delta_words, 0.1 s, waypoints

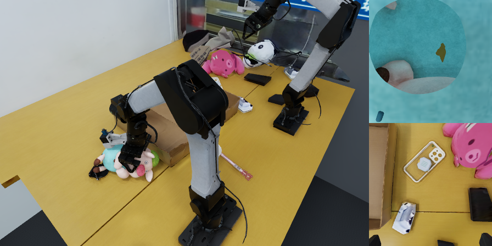R 285 341 980, -35 90 28, 62 -1 79, 95. L -164 601 493, -15 99 -4, 18 6 98, 85. Camera 651, 0 66 75, 100 -1 0

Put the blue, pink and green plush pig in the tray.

L up 53 near 11 tipaway 0 close 7
